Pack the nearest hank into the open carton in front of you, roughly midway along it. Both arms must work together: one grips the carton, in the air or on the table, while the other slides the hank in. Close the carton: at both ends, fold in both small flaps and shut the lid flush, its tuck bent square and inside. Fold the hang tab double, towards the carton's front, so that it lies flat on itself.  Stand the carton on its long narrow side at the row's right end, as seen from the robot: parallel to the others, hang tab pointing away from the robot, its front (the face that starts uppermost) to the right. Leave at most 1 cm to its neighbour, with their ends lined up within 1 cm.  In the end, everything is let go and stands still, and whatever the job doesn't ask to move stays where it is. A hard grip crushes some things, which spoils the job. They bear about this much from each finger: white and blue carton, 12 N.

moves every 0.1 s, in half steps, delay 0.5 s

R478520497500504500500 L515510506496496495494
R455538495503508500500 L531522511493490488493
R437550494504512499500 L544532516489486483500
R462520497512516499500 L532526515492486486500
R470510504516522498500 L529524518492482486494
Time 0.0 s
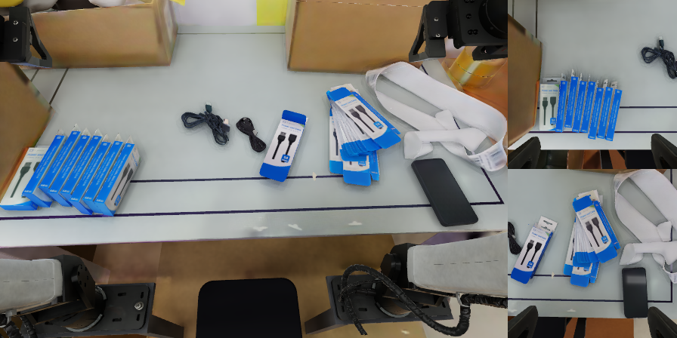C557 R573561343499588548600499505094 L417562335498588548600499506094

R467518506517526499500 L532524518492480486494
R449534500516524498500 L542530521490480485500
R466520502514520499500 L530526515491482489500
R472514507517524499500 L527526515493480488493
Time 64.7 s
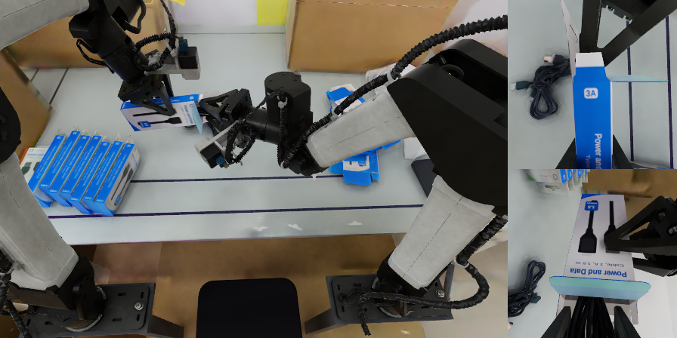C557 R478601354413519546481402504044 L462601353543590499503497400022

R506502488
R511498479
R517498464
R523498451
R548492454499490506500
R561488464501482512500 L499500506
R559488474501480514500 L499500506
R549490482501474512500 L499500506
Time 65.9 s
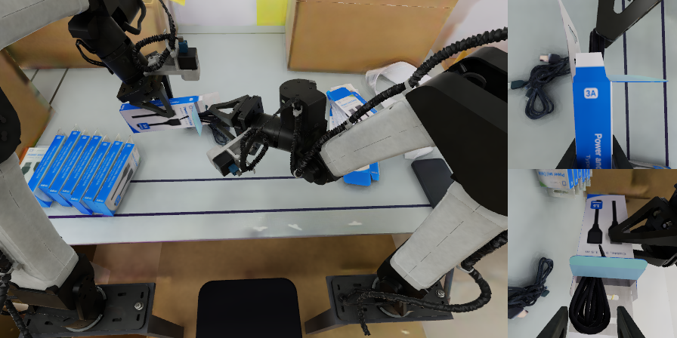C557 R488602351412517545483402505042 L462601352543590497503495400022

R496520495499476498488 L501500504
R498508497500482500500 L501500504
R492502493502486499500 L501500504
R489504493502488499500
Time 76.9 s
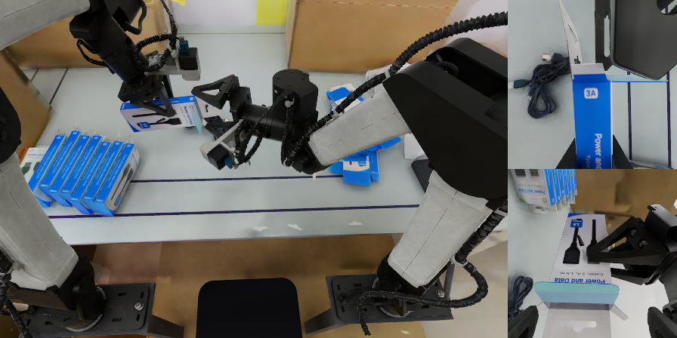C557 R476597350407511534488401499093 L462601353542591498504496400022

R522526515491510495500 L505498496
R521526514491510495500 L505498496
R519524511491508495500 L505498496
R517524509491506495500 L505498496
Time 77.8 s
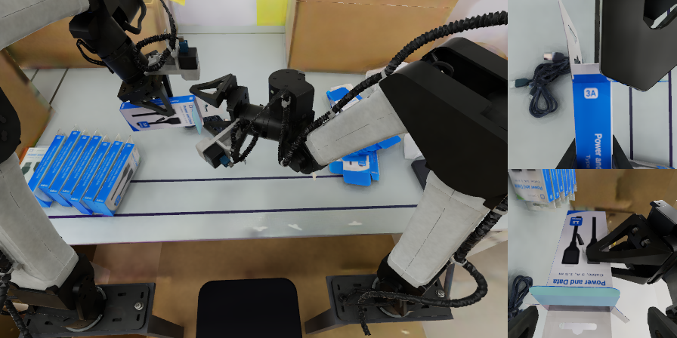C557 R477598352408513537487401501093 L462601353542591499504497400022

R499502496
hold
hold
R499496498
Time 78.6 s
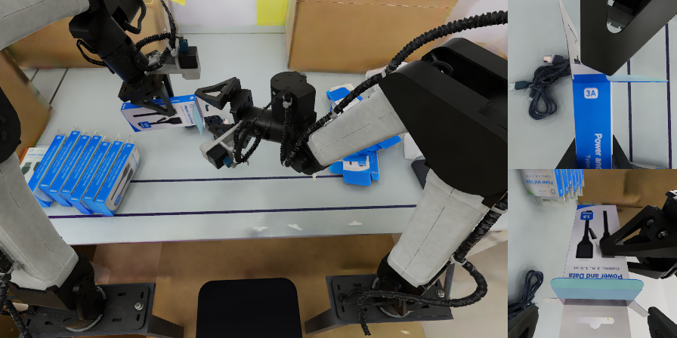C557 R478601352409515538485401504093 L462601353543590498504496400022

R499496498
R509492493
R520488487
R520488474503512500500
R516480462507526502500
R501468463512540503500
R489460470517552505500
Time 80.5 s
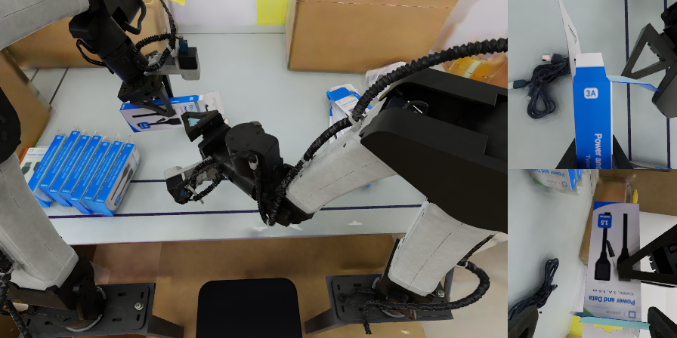C557 R473605343434518573480402506085 L462601352542591498504496400022

R491468512507514509500
R493470508506510508500
R493470508506508508500
R493470508506508508500
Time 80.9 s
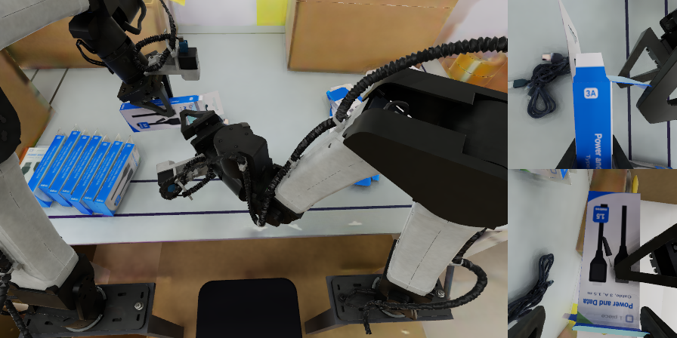C557 R471605345440516578481402506081 L462601352542591498504496400022

R493470508506508508500
R495474507506508508500
R497482502504504505500
R497490500
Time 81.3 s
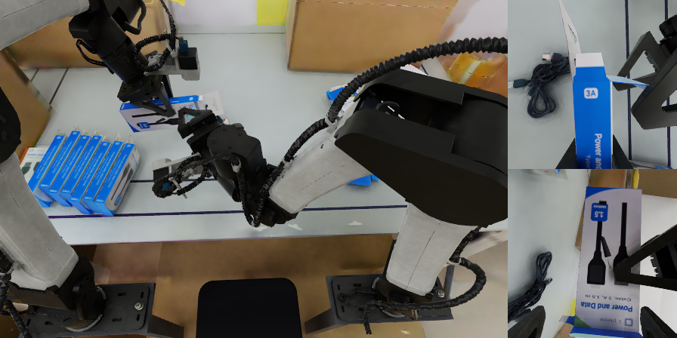C557 R471605345441516579481402505081 L462601352542591498504496400022

R497492500
R497492500
R497494500
R499496498
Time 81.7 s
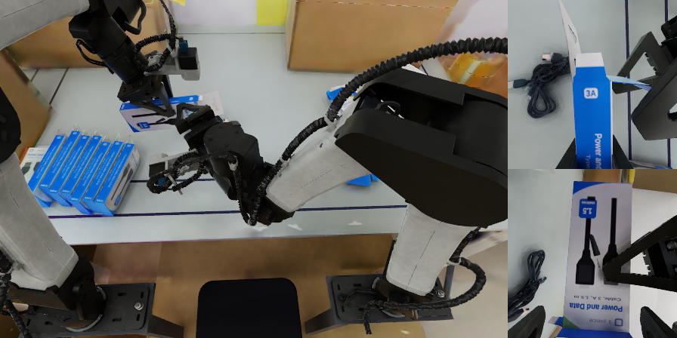C557 R470602346444513582483402504081 L462601352542591498504496400022

hold
hold
hold
hold
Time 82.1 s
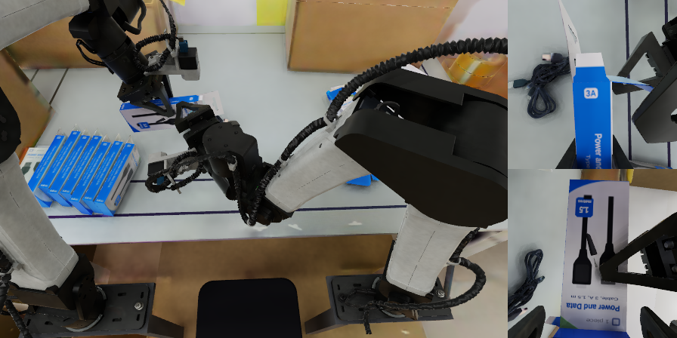C557 R470601347444512582484401504081 L462601352542591498504496400022

R496500508
R495502517
R494500525
R500504528
R513502526
R519500518
R523500510
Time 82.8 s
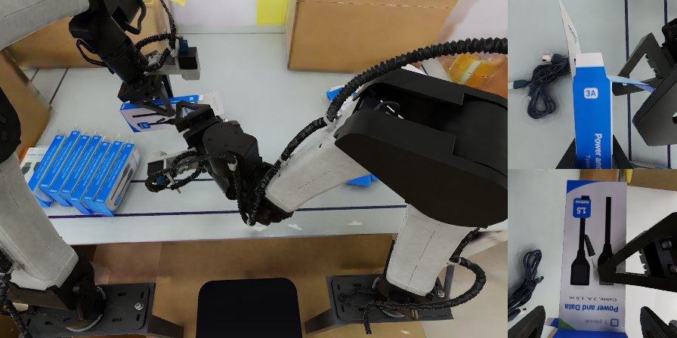C557 R469600347444511582485401503081 L462601352543590498504496400022

R527498505
R527498502
R533498500
R536502500
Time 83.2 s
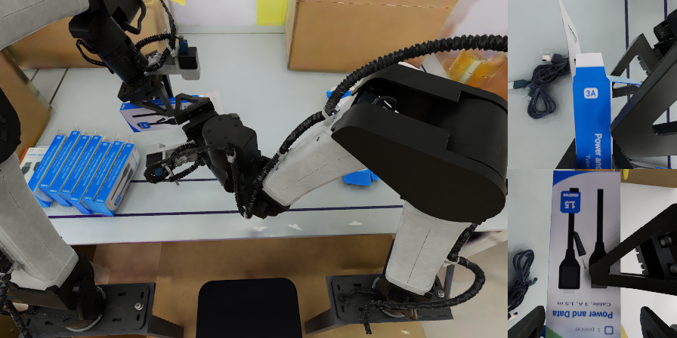C557 R470599351445510583486401503081 L462601352543590498504496400022

R536502500
R540502502
R541504503 L497504500
R542504505499504496500 L497504500
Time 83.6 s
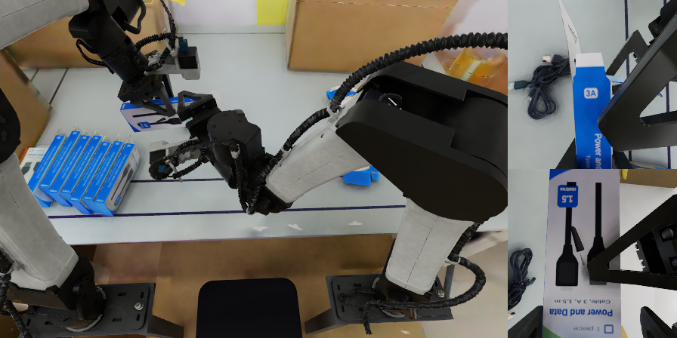C557 R471599351443510581487401503081 L462600352543590498504496400022

R536504507499504496500 L497504500
R533504507499506496500 L496504498
R532502508499506496500 L496504498
R532502508499506496500 L496504498
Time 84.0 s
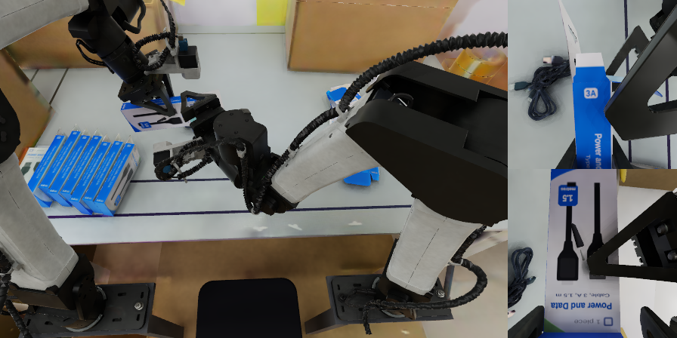C557 R473598350441510580487401503081 L463600353544590499504496400022

R532502508499506496500 L496504498
R527502509499506496500 L498504497
R520504509499506496500 L496504495
R512506506499506496500 L498504494
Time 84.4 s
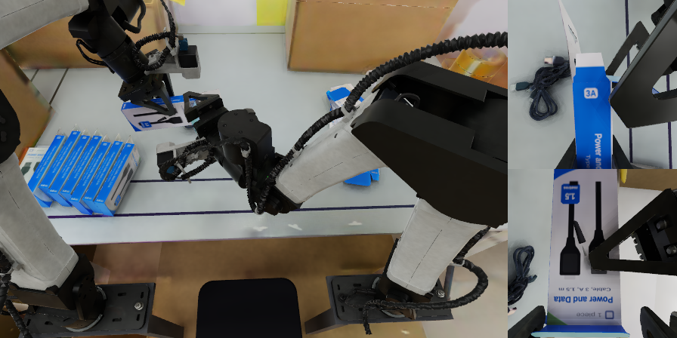C557 R473599350441511580486401503081 L463600353544590499504497400022

R507506502 L498502491
R502506499 L502500493
R495506494 L505498496
R491504492 L505498503
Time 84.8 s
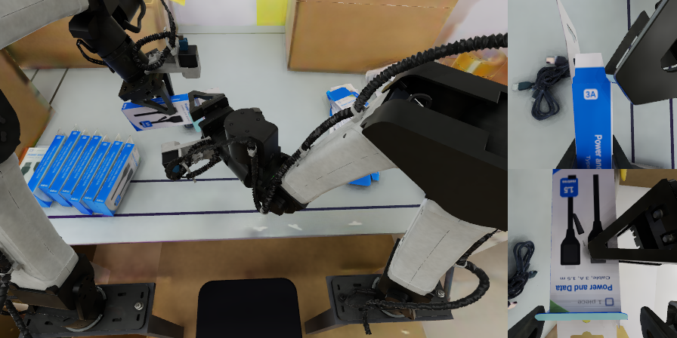C557 R477598351442511581486401503081 L462600354543590500504498400022

R491502492 L505498506
R492502493 L503498508
R493500495 L505498506
R493500495 L505498506
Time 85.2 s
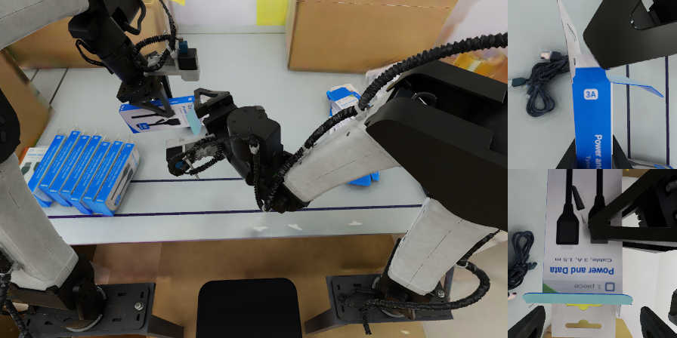C557 R478599352445512583485401504081 L461601352541591497504495400022

R493500495 L505498506
R493500495 L505498506
R495500497 L503498508
R495500497 L503498508
R496500498 L502498506
R496500498 L502498506
L502500506
L501500504
hold
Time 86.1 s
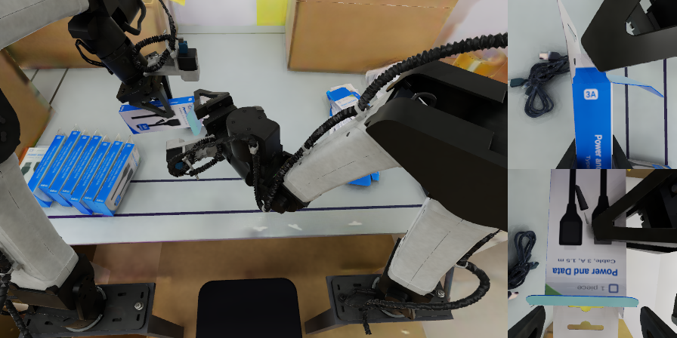C557 R478599352445512583485401504081 L462601352542591497504495400022

hold
hold
hold
R505502493500498500507
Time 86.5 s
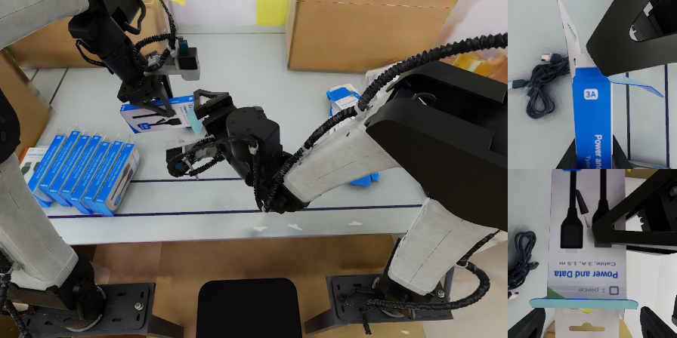C557 R478599352445512583485401504081 L462601352543590498504496400022

R510506487500498500508
R507506477500498500511
R505500471502498503507
R492490473502500503500
R488486482
R482484494502506506500
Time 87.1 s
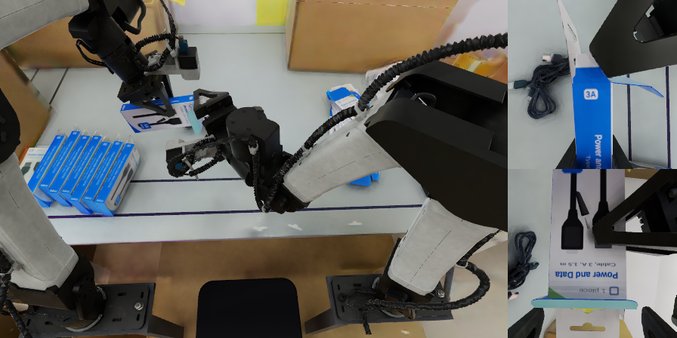C557 R478600351445513582484401505087 L462601352543590498504496400022

R477486503502508506500
R471488515502510506500
R466494522501510504500
R477506523498510501500
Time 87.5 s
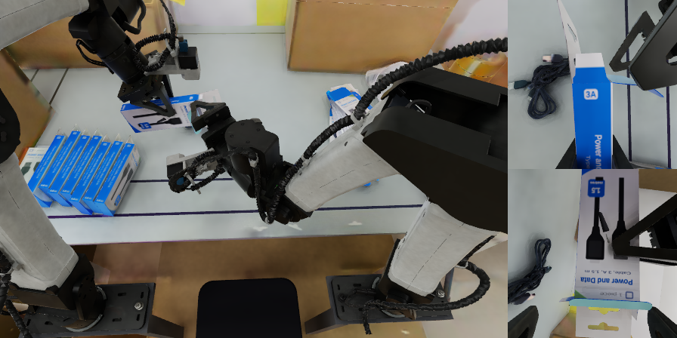C557 R476603345441516579481402505093 L462601352543590498504496400022

R487508526497508500500
R491508527497508500500
R491508530497508500500
R493510526497508500500
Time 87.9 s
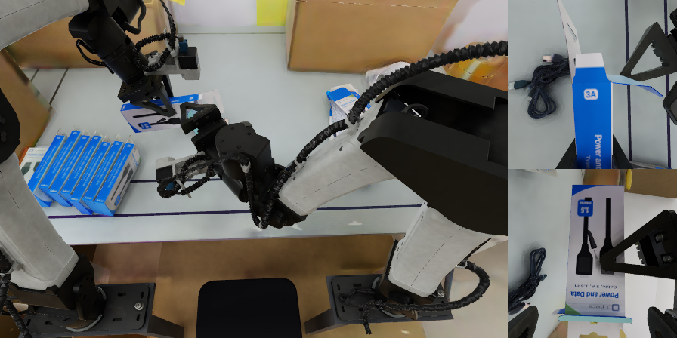C557 R471600344441513579483402503093 L462601352543590498504496400022

R497512528497508500500
R500510533497508500500
R501508537497508500500
R504506535497506500500
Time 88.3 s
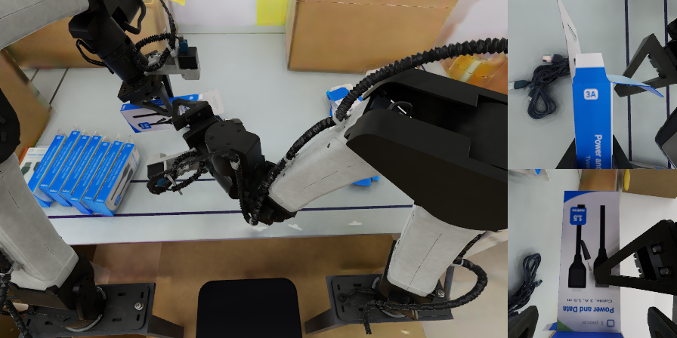C557 R469600346441512580484401503093 L462601352543590498504496400022

R501508527496506498500
R501512520
R499510518
R499508518
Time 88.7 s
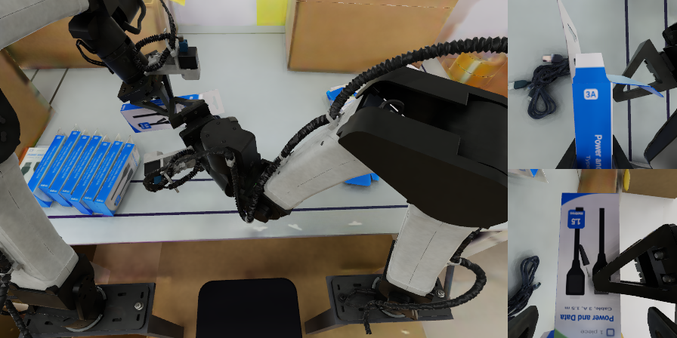C557 R468600347442512580484401503093 L462601352543590498504496400022

R499506518
R500506516
R502510509
R501508504
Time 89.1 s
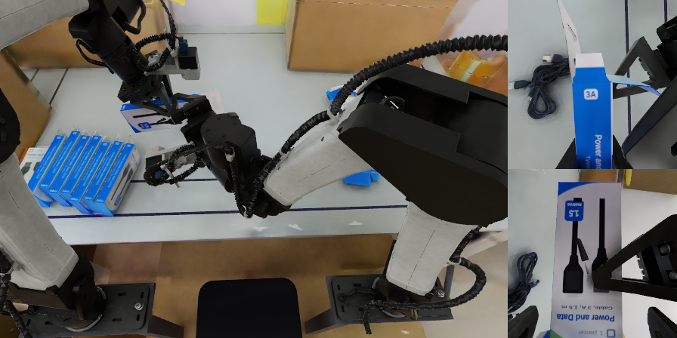C557 R469600349443513581483402504093 L462601352543590498504496400022

R501504502
hold
hold
hold
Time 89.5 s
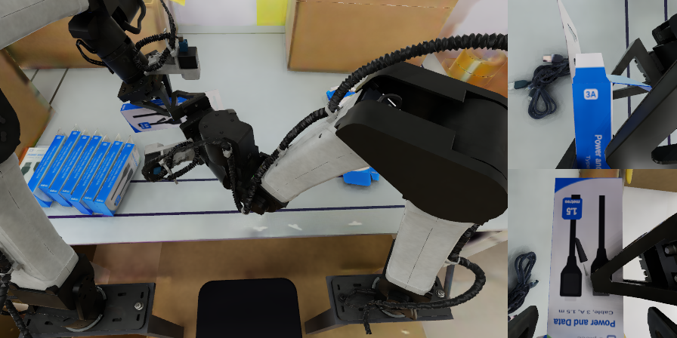C557 R469600350444514581483402505093 L462600353543590499504496400022

hold
R502496503501500502487
R505498506501502502487
R508496507501506502486
R511496507503508500493
R512494506503512500500
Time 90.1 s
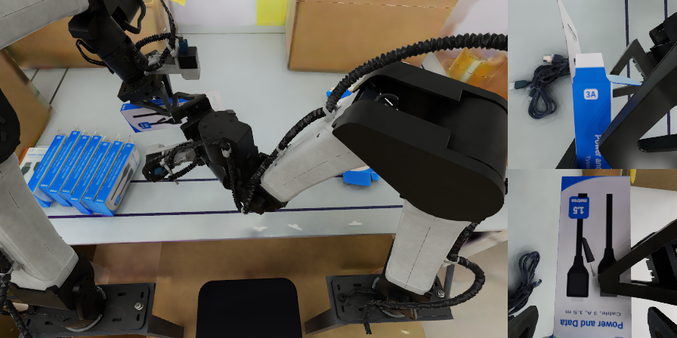C557 R469601351444514581483402505093 L462600353543590499504496400022

R517494505504518502500
R521494504506520501500
R520494502506522501500
R521492501506522501500
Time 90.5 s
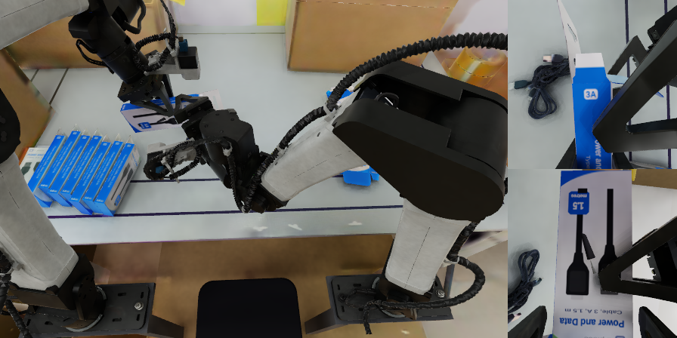C557 R469601351445514582483402506075 L462601353543590498504496400022

R523490500506522501500
R523488500507522502500
R522488498507522502500
R520488497505520503500
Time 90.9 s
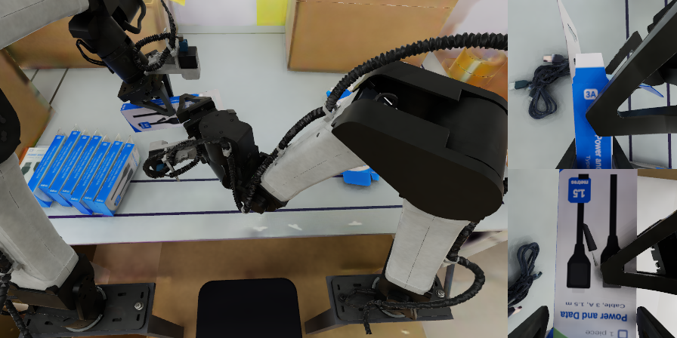C557 R472601353451514586482402506075 L462600353543590499504497400022

R520488497505520503500
R515488496505514503500
R509488495505510503500
R505490493504506505500
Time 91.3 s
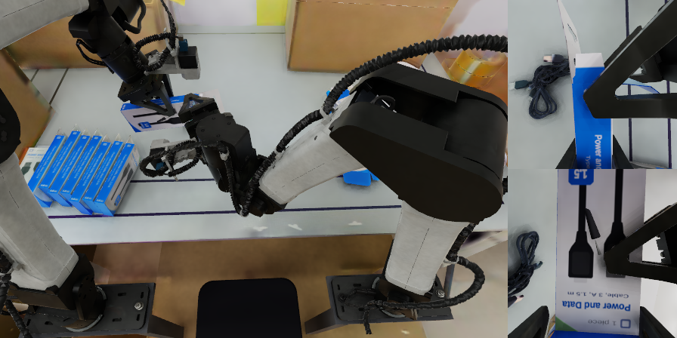C557 R474601353458514590482402506075 L462600353543590499504497400022

R502490493504504505500
R501490492504504505500
R499490493504502505500
R499492493
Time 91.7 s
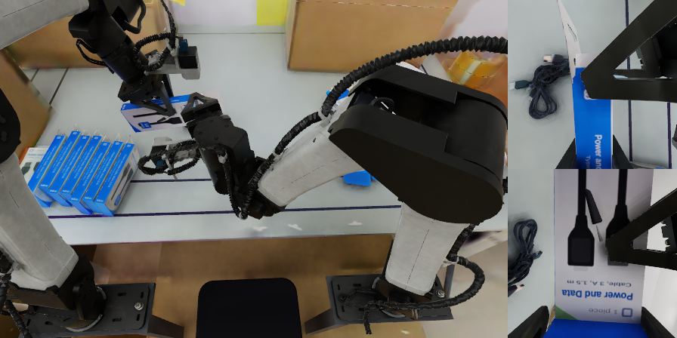C557 R476601353464513592482402506075 L462600353543590499504497400022

R502494496
R502498496
hold
R502504499
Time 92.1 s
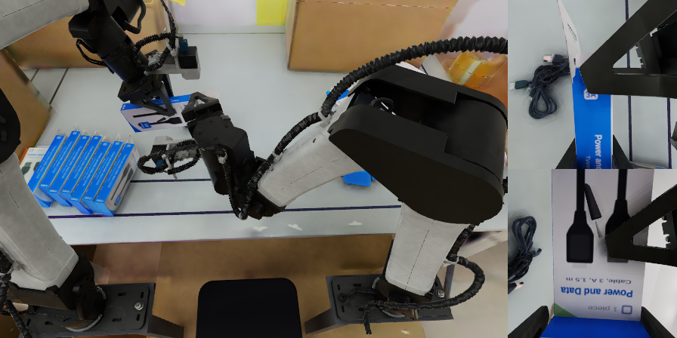C557 R476600353465512593482402506075 L462600353543590499504496400022

R502506499
R502506499
R503506500
R502506499
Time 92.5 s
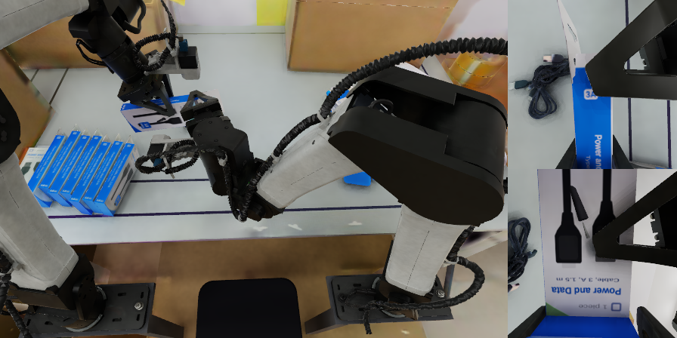C557 R476599353465510593485401505075 L462600353543590499504496400022

R502506499
R502506499
R503508498498496497516
R503508498498492497516
R502504499496480498513
R499496498496470501500
R500488500495460504500
R497474500496452508500
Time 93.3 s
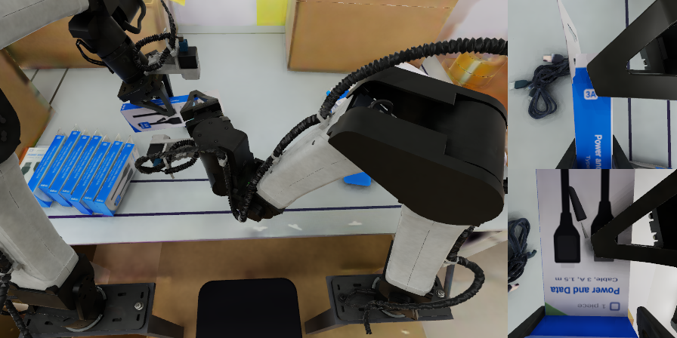C557 R476599352465510593485401505081 L462601353543590499504496400022

R492466496496448508500
R487468493496444508500
R484470487498442507500
R486478483497440505500
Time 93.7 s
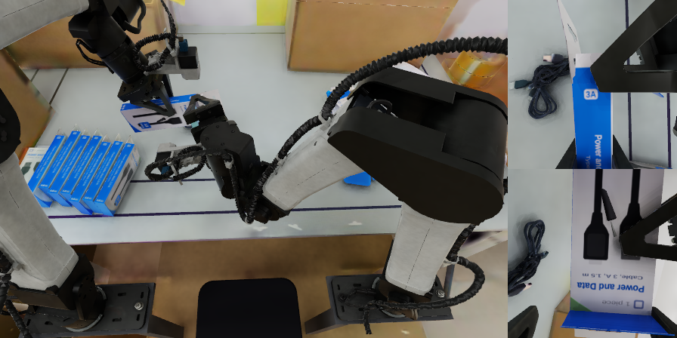C557 R478604352455515588481402508093 L462601353543590499504496400022

R485480481497438502500
R485480478497438502500
R484478477497440502500
R484476477498442504500
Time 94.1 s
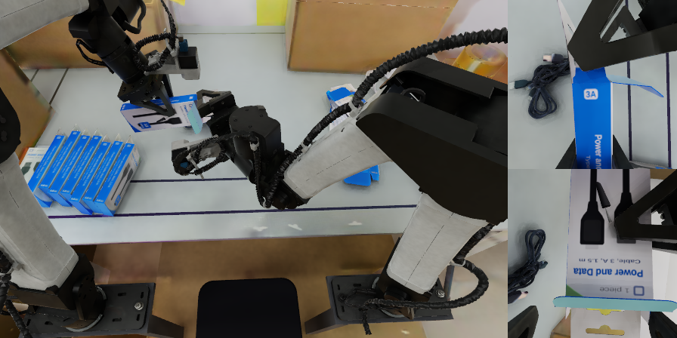C557 R479602354440516578484402507093 L462601353543590499504496400022

R482472481498446504500
R482472486499448506500
R483474488501460504500
R486484488501472502500
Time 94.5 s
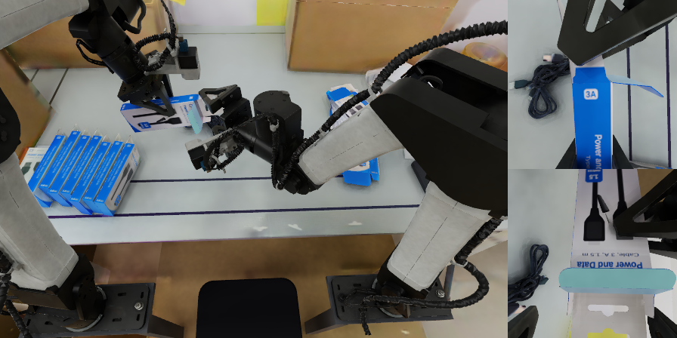C557 R480604355423518561483402508093 L462601353543590499504496400022

R487496487499482498500
R491498495498488497500
R492498499499492498500
R493496501500492497500
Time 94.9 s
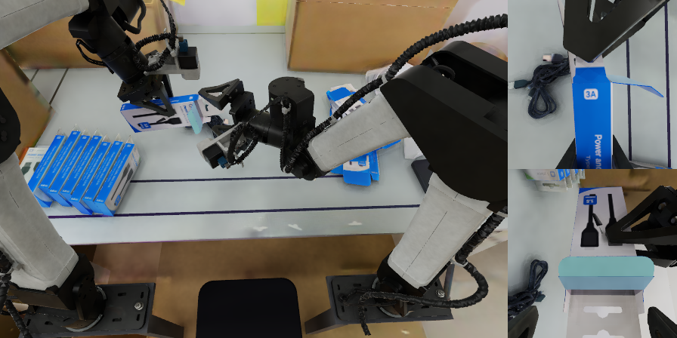C557 R479601353411515543486401506093 L462601353543590498504496400022

R494494502
R498498504
R501502504
hold
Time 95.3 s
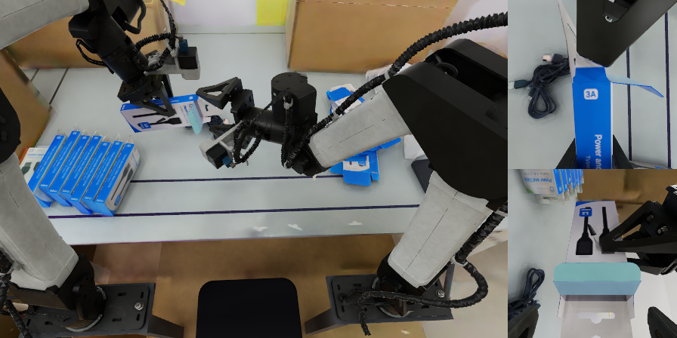C557 R478601352410516539485401506093 L462601353543590498504496400022

hold
hold
hold
hold
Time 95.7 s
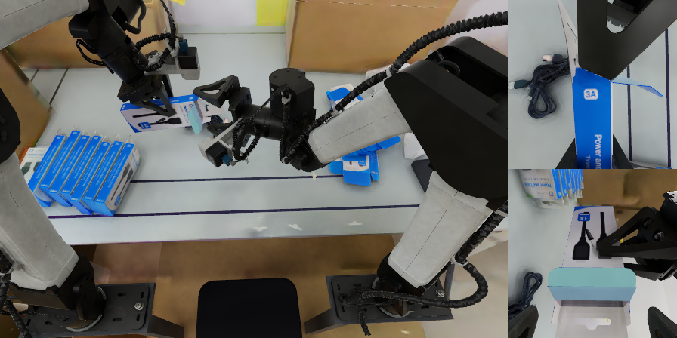C557 R477600352409517537484401505093 L462601353543590498504496400022

R502498503500500500494
R505498503500500500494
R504498502500500500488
R503498500500500500488
R500498497500500500488
R500498497500500500488
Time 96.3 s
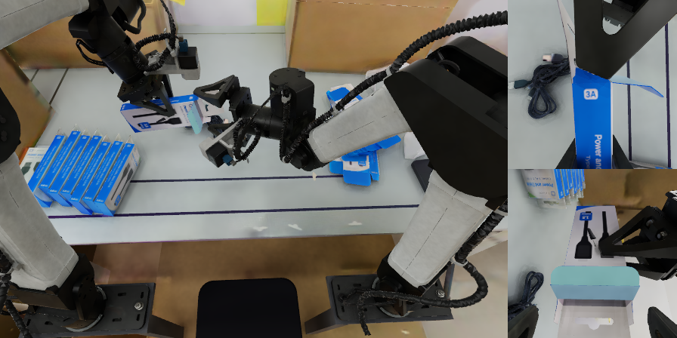C557 R477600352409517537484401505092 L462601353543590498504496400022

R500498497500500500488
R500498497500500500488
R500498497501500502488
R500498497501500502488
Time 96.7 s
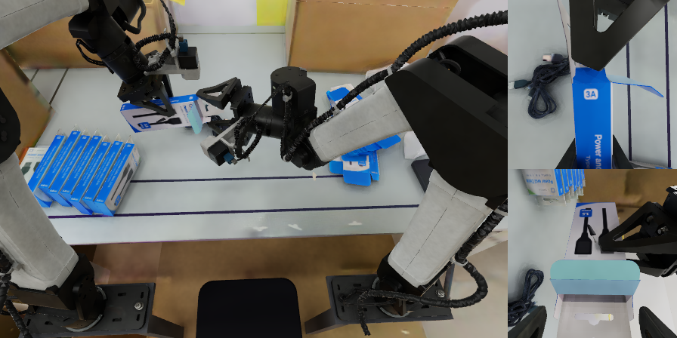C557 R478600353409517537484401505073 L462601352543590498504496400022

R500498497501500502488
R500498497501500502488
R500498497501500502489
R500498497501500502494
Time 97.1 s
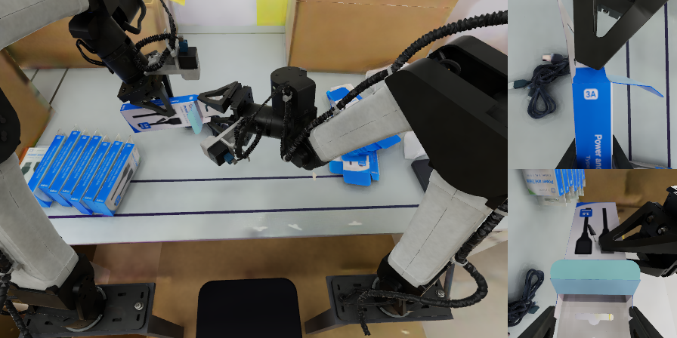C557 R478600353409517537484402506057 L462601352542591498504496400022

hold
hold
hold
hold
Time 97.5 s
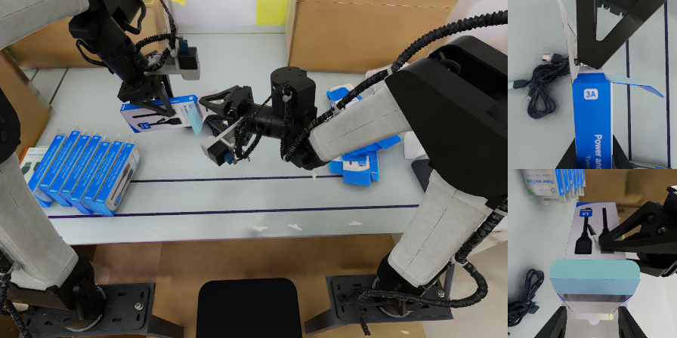C557 R478600353409517537484402505040 L462601352542591498504496400022

R496502498500504500500
R490504500499508498500
R488506501499512498500
R484506502499514498500
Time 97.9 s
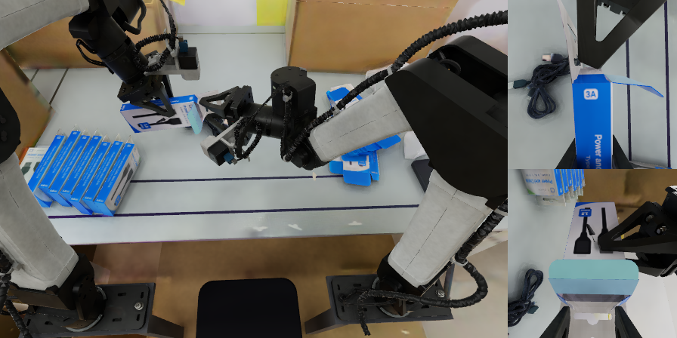C557 R478600353409517537484401505038 L462601352542591498504496400022

R490506503499514498500
R497508505497510500500
R499508506497508500500
R500508503497506500500
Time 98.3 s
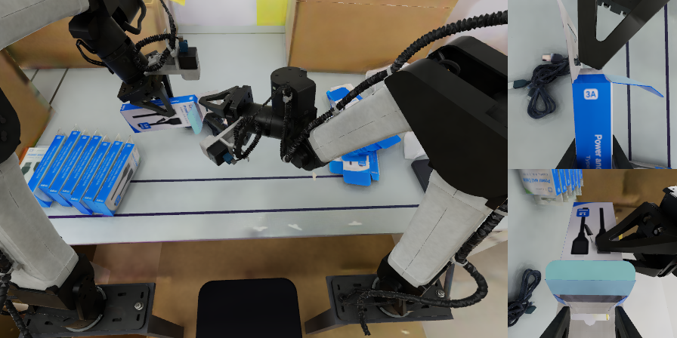C557 R477600353409516538484401504038 L462601352542591498504496400022

R500508503497506500500
R500510503497504500500
R500510503
R500510503
